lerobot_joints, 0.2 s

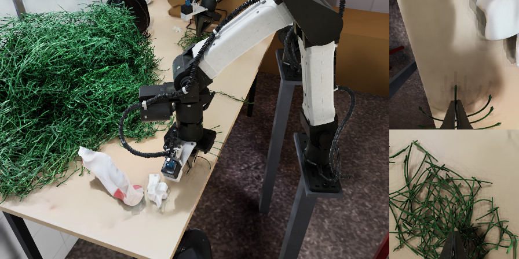R joints -33 103 67 -46 -22 -77, 320 -364 47, 30 26 -92, 71 -71 3, 2. L joints 9 104 66 -53 0 -62, 305 278 27, -2 -1 -100, 94 -33 -2, 3. Camera 258 886 646, 5 -76 -65, -100 -6 0
{"right_j1.pos": -33.2, "right_j2.pos": 103.3, "right_j3.pos": 66.7, "right_j4.pos": -46.4, "right_j5.pos": -22.1, "right_j6.pos": -77.1, "right_grip.pos": 2, "left_j1.pos": 8.9, "left_j2.pos": 103.8, "left_j3.pos": 65.8, "left_j4.pos": -53.0, "left_j5.pos": 0.1, "left_j6.pos": -61.7, "left_grip.pos": 3}

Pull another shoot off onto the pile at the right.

{"right_j1.pos": -33.8, "right_j2.pos": 103.1, "right_j3.pos": 65.3, "right_j4.pos": -47.1, "right_j5.pos": -24.0, "right_j6.pos": -77.5, "right_grip.pos": 0, "left_j1.pos": 8.9, "left_j2.pos": 103.8, "left_j3.pos": 65.8, "left_j4.pos": -53.0, "left_j5.pos": 0.1, "left_j6.pos": -61.7, "left_grip.pos": 0}
